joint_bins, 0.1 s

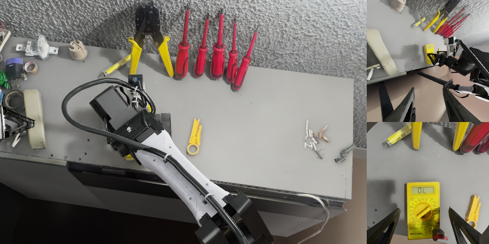R joints 52 142 124 -53 16 35, 381 102 46, 41 9 -91, 24 -97 1, 91. L joints 24 84 69 -69 48 9, 292 304 193, 37 -65 -67, 6 -70 71, 50. Camera 76 -56 1023, 32 6 -94, 19 -98 0

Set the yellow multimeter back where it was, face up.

128 129 124 133 128 128 254 128 128 128 128 128 128 140
